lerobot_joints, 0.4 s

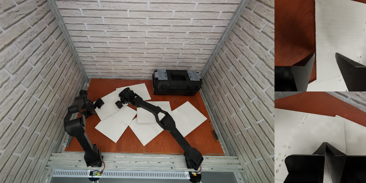R joints 46 153 129 -15 0 -3, 482 189 38, 54 56 -63, 74 -67 4, 0. L joints 19 108 68 -41 16 -21, 361 381 30, 25 -21 -95, 59 -75 31, 46. Camera -122 52 890, 63 0 -78, 1 -100 1
{"right_j1.pos": 45.8, "right_j2.pos": 153.0, "right_j3.pos": 128.6, "right_j4.pos": -14.5, "right_j5.pos": -0.3, "right_j6.pos": -3.3, "right_grip.pos": 0, "left_j1.pos": 19.4, "left_j2.pos": 107.5, "left_j3.pos": 68.5, "left_j4.pos": -41.2, "left_j5.pos": 16.1, "left_j6.pos": -20.6, "left_grip.pos": 54}

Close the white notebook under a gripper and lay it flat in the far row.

{"right_j1.pos": 45.8, "right_j2.pos": 153.6, "right_j3.pos": 127.5, "right_j4.pos": -12.8, "right_j5.pos": 0.1, "right_j6.pos": -2.9, "right_grip.pos": 0, "left_j1.pos": 19.4, "left_j2.pos": 108.1, "left_j3.pos": 67.7, "left_j4.pos": -39.8, "left_j5.pos": 16.1, "left_j6.pos": -20.7, "left_grip.pos": 54}
